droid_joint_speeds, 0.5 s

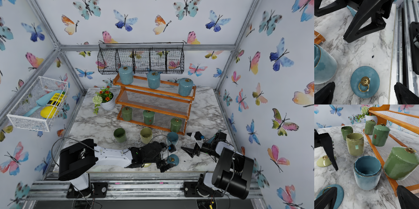R joints -26 78 26 -33 -74 -86, 227 -232 105, 46 85 -26, 88 -47 2, 89. L joints -71 102 50 15 4 3, 146 -138 78, 20 -78 -59, -97 -24 0, 88. Camera -122 -59 872, 63 -1 -78, -1 -100 0

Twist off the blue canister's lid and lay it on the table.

[0.00, -0.01, 0.00, -0.01, 0.00, 0.00, 0.00, 0.00, 0.00, 0.00, 0.00, 0.00, 0.00, 0.00]
